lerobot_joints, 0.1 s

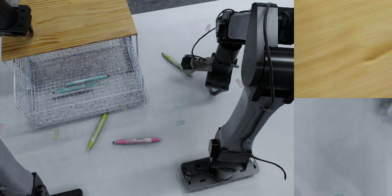R joints -18 97 53 -46 2 -79, 255 -314 21, -1 -1 -100, 87 -49 -1, 60. L joints -2 106 102 -64 6 14, 431 202 199, 36 -11 -93, -30 -96 -1, 27. Camera -124 -4 703, 48 -11 -87, -23 -97 0
{"right_j1.pos": -18.4, "right_j2.pos": 96.9, "right_j3.pos": 53.0, "right_j4.pos": -45.9, "right_j5.pos": 1.6, "right_j6.pos": -79.1, "right_grip.pos": 65, "left_j1.pos": -1.5, "left_j2.pos": 106.0, "left_j3.pos": 102.1, "left_j4.pos": -64.2, "left_j5.pos": 6.2, "left_j6.pos": 14.2, "left_grip.pos": 29}

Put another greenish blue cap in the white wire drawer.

{"right_j1.pos": -18.6, "right_j2.pos": 96.8, "right_j3.pos": 53.0, "right_j4.pos": -46.6, "right_j5.pos": 1.2, "right_j6.pos": -79.2, "right_grip.pos": 66, "left_j1.pos": -1.4, "left_j2.pos": 106.9, "left_j3.pos": 101.1, "left_j4.pos": -63.6, "left_j5.pos": 6.3, "left_j6.pos": 13.8, "left_grip.pos": 30}
